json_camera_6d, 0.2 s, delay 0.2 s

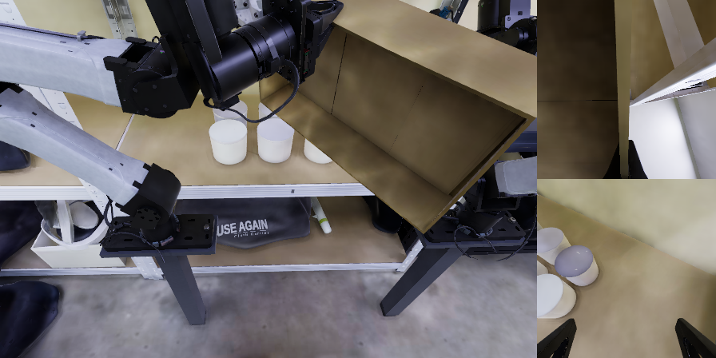R 325 -233 654, -48 -7 87, 82 -40 42, 94. L 82 -214 358, 76 -56 32, -4 -54 -84, 5. Camera 970, 3 -69 -72
{"right": {"position": [0.325, -0.233, 0.654], "rotation": [-0.316, -0.915, -0.250, 0.818, -0.397, 0.416], "gripper": 0.094}, "left": {"position": [0.082, -0.214, 0.358], "rotation": [-0.645, -0.629, 0.434, -0.043, -0.537, -0.843], "gripper": 0.005}}

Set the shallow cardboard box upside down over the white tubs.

{"right": {"position": [0.325, -0.233, 0.654], "rotation": [-0.315, -0.916, -0.249, 0.818, -0.395, 0.418], "gripper": 0.095}, "left": {"position": [0.035, -0.245, 0.397], "rotation": [-0.798, -0.531, 0.285, -0.020, -0.450, -0.893], "gripper": 0.000}}
